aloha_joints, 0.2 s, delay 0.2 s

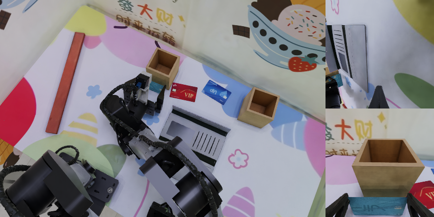R joints 66 133 74 28 61 28, 338 179 54, 97 3 -26, 3 -100 1, 85. L joints -107 97 51 -53 -39 -22, 35 -23 48, 64 -5 -77, -77 -5 -64, 0. Camera 55 1 811, 28 14 -95, 44 -90 0
[-1.864, 1.701, 0.886, -0.922, -0.680, -0.376, 0.00, 1.160, 2.327, 1.287, 0.488, 1.063, 0.489, 0.91]

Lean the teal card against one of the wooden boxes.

[-1.864, 1.701, 0.885, -0.922, -0.680, -0.375, 0.00, 1.148, 2.344, 1.303, 0.502, 1.064, 0.474, 0.79]
